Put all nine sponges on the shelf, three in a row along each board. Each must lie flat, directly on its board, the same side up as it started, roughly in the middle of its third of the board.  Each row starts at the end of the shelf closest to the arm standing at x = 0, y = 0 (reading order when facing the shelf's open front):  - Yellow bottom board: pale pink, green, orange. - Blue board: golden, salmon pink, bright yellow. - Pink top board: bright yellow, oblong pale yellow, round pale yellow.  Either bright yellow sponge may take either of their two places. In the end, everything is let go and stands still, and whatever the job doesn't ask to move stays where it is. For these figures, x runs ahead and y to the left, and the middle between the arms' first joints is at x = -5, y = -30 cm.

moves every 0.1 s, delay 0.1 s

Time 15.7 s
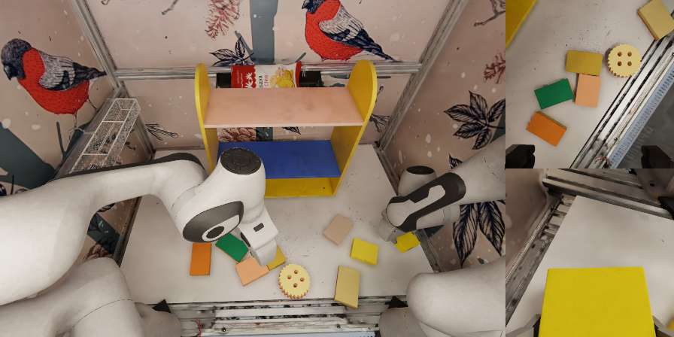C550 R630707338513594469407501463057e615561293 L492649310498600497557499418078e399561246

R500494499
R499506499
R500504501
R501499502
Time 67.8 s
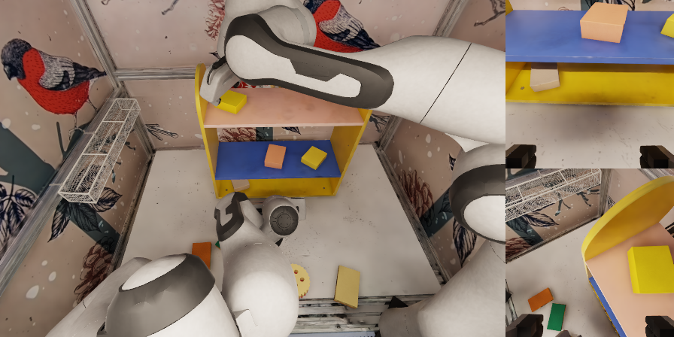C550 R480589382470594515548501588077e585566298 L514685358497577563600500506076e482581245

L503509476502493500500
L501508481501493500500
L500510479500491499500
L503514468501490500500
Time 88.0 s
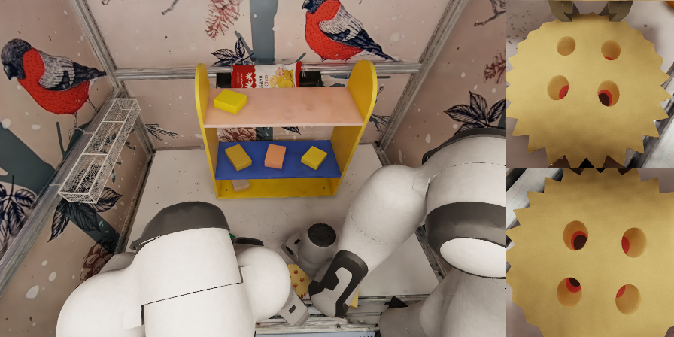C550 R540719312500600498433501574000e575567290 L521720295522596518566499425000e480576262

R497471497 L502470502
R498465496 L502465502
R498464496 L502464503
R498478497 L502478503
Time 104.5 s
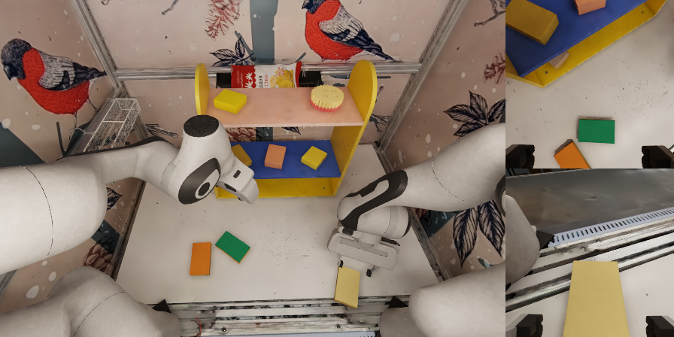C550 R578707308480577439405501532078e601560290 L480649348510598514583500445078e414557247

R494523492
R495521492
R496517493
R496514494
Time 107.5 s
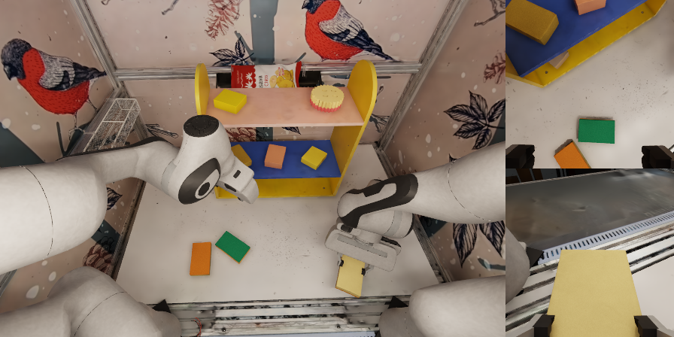C550 R572696309474577441408500540057e601557274 L480649348510598514583500445078e414557247

R478458528499511500500
R478459528499511500500
R477458529499512500500
R477458529500512500500
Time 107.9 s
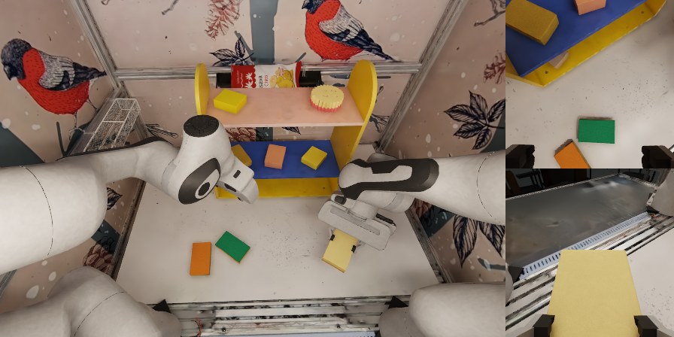C550 R563678321465577446417501555057e602557263 L480649348510598514583500445078e414557247

R477459528500511501500
R477459529500511501500
R477458529499511500500
R477458529499511500500
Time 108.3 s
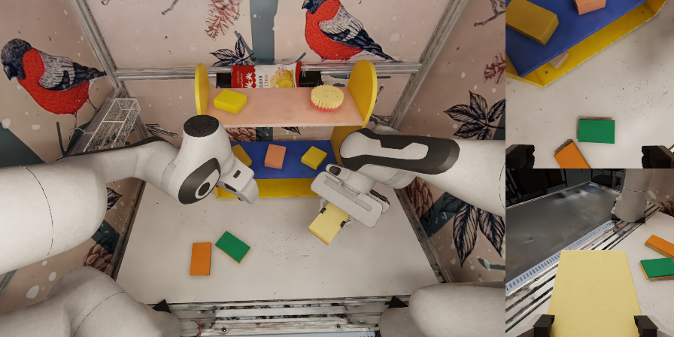C550 R553660333456577453427500569057e602557258 L480649348510598514583500445078e414557247

R477458529500511500500
R478459529500511500500
R477459528499511500500
R476459529499511501500
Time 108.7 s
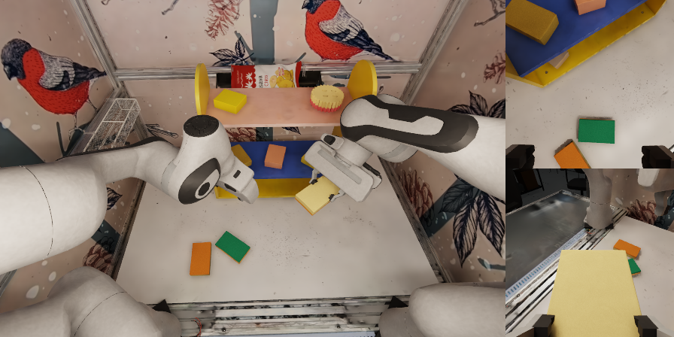C550 R544642345449577461440500580057e602557258 L480649348510598514583500445078e414557247

R476460530500511501500
R476460531500512500500
R476460532499512500500
R477463535499511500500
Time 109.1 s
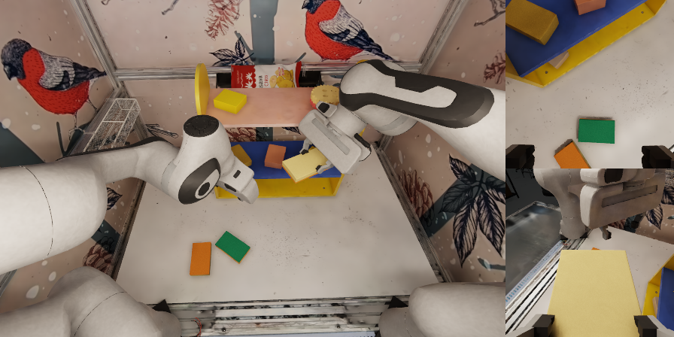C550 R535624358443577471455500589057e601557262 L480649348510598514583500445078e414557247

R479465539499511501500
R482474536500510500500
R486481532500509500500
R488486530500508500500
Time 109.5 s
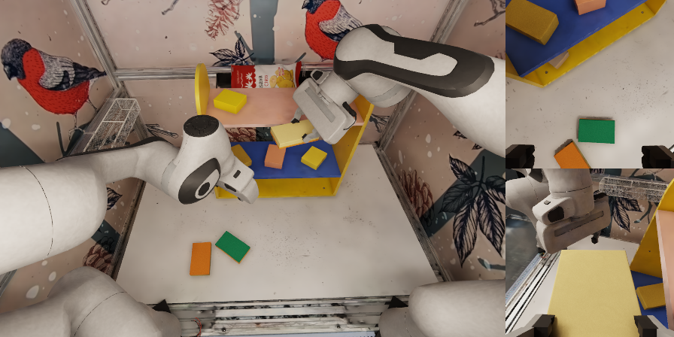C550 R528611372439577480470500595057e601557270 L480649348510598514583500445078e414557247

R492491520500505500500
R494495521499504500500
R494497528499506500500
R493495538500508500500
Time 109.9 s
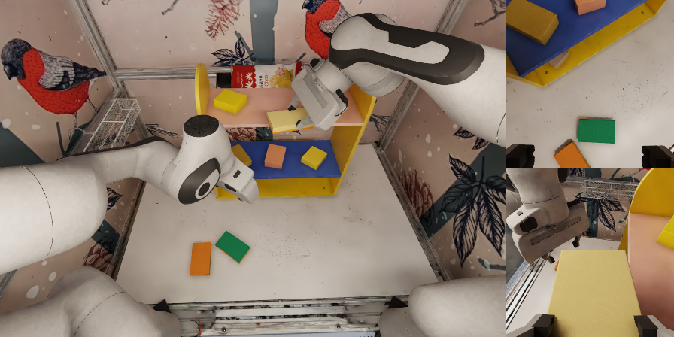C550 R525607382437577486478501598057e601557277 L480649348510598514583500445078e414557247

R494498524500504500500
R496501521500504500500
R498503527500505500500
R498506538500506500500
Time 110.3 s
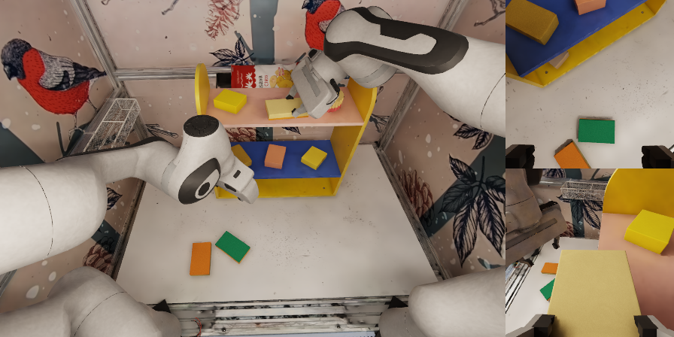C550 R524607393437577491486500599057e601559286 L480649348510598514583500445078e414557247

R498509537499505500500
R497508532500505500500
R496506526500504500500
R494509520500503500500
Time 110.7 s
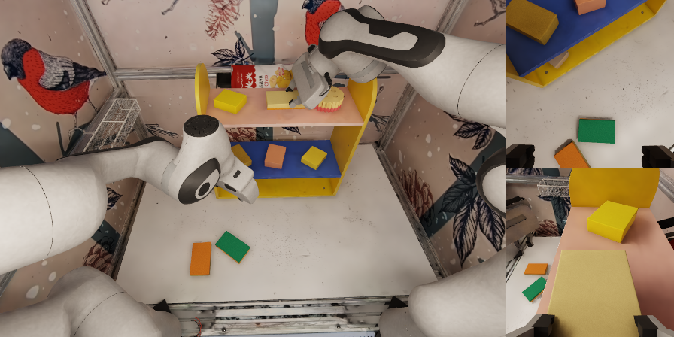C550 R525610408436577496494501600057e601563298 L480649348510598514583500445078e414557247

R494510514
R495510510
R496507509500501501500
R496505508
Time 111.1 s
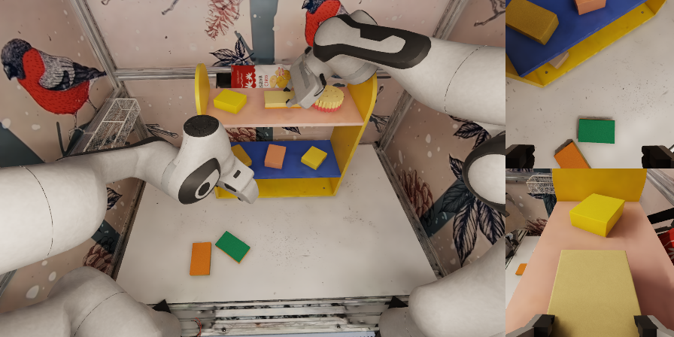C550 R524614413436577497496501600057e600565303 L480649348510598514583500445078e414557247

R496506505500501500522
R495507503500500500522
R496507503500500500512
R496508503
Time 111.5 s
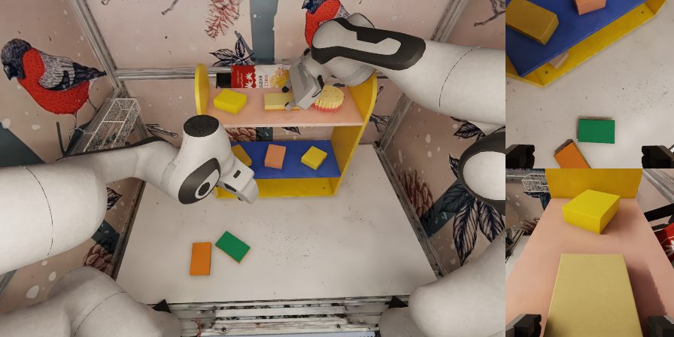C550 R523616415436577498497501600080e600566305 L480649348510598514583500445078e414557247

R497506502
R497503501
R497501500
R497501500
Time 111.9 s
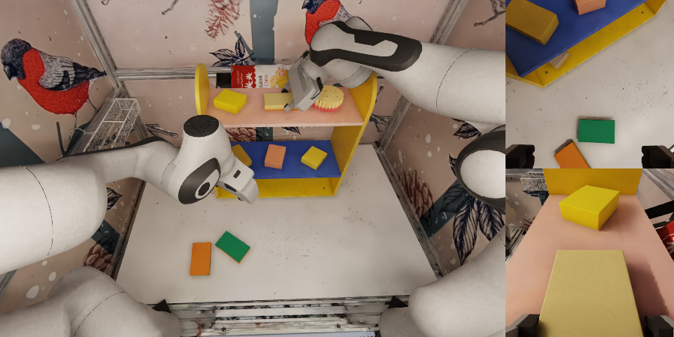C550 R523618416436577498497501600076e600567306 L480649348510598514583500445078e414557247

R498501500
R498501500
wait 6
R501496500
R503492500
R507482499
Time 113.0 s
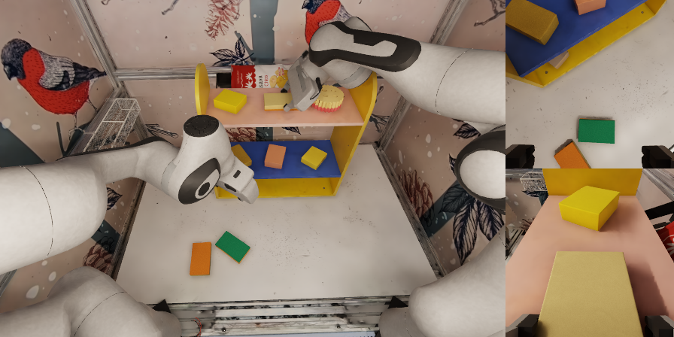C550 R522617416436577498497500600076e600566306 L480649348510598514583500445078e414557247

R511475498
R510470486
R507469475
R503471462
